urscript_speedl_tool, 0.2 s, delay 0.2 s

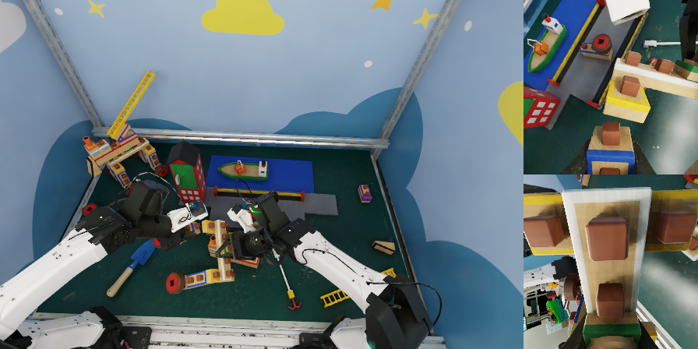R -75 723 304, -81 59 -6, 55 78 30, 31. L -168 696 362, 53 77 35, 39 15 -91, 31. Camera 901, 3 78 62, 100 -3 0

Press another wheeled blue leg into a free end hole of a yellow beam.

speedl(in_tool([0.000, 0.008, 0.005, -0.03, 0.00, 0.03]), a=5) # right
rq_move(255) # right
speedl(in_tool([0.001, -0.001, -0.001, 0.00, 0.00, -0.01]), a=5) # left
rq_move(255) # left
